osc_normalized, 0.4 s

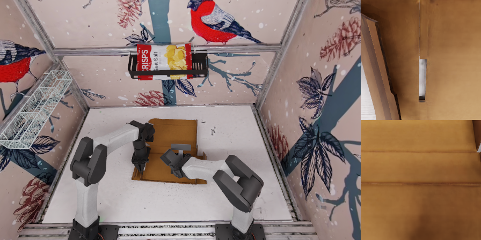R 282 -64 14, 63 -4 -78, -6 -100 -1, 41. L 257 130 44, -22 1 -98, -6 -100 1, 2. Camera -127 -76 887, 65 1 -76, 0 -100 -2

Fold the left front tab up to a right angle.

[0.000, 0.000, 0.000, 0.000, 0.000, 0.000, -0.13, -0.005, 0.000, 0.000, 0.000, 0.000, 0.000, 1.00]
